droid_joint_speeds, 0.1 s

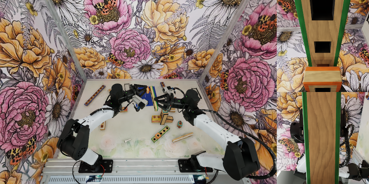R joints 19 73 47 27 -63 88, 275 -52 308, 14 99 0, 4 -1 -100, 31. L joints -27 89 58 32 38 91, 365 4 311, 42 -90 3, 4 -1 -100, 30. Camera -124 54 866, 64 -1 -77, -1 -100 1

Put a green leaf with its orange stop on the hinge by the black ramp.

[0.00, 0.01, 0.00, 0.02, -0.03, 0.00, 1.00, -0.04, 0.04, 0.04, 0.00, -0.01, 0.00, 1.00]
